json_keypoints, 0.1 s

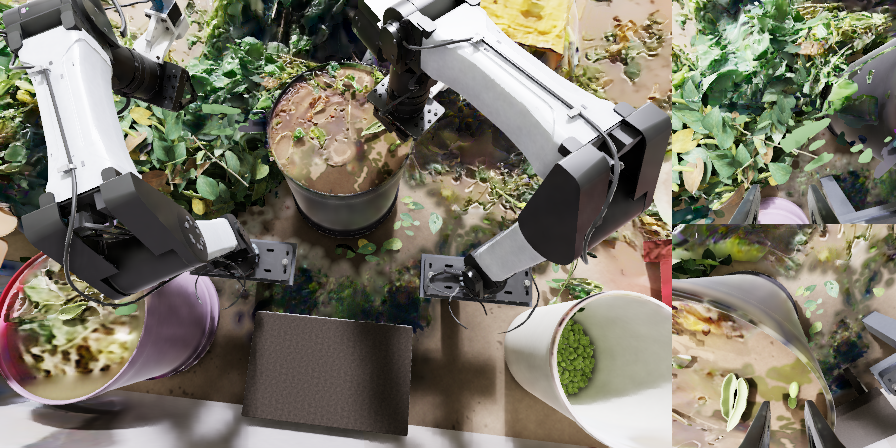R 223 -53 348, -1 -1 -100, -64 -77 2, 26. L 248 318 389, 35 -10 -93, -27 -96 0, 36. Camera -83 -1 923, 23 7 -97, 9 -99 -5
{"right": {"points": [224.1, -51.3, 468.1, 237.3, -34.9, 347.8, 207.9, -70.2, 348.5]}, "left": {"points": [206.2, 330.3, 500.5, 240.8, 291.3, 388.9, 255.8, 345.0, 388.7]}}

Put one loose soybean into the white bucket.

{"right": {"points": [224.7, -56.6, 462.2, 235.9, -43.5, 341.8, 208.5, -72.0, 342.7]}, "left": {"points": [206.2, 330.3, 500.6, 240.8, 291.4, 388.9, 255.8, 345.4, 388.8]}}
